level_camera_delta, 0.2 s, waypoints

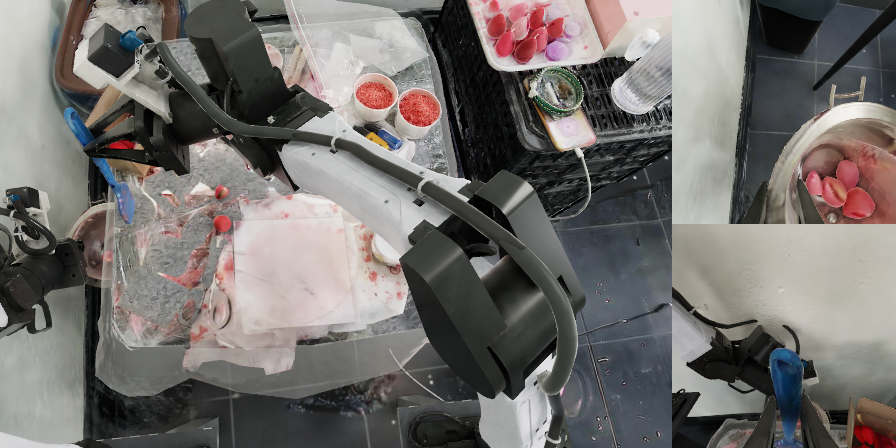R -228 467 228, -96 16 -21, -17 22 96, 16. L -371 733 175, -3 83 56, 98 -8 17, 18. Camera 682, 5 96 29, 100 -5 0

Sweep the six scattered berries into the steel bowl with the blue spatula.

R580490510503500502484 L500500500500500500483
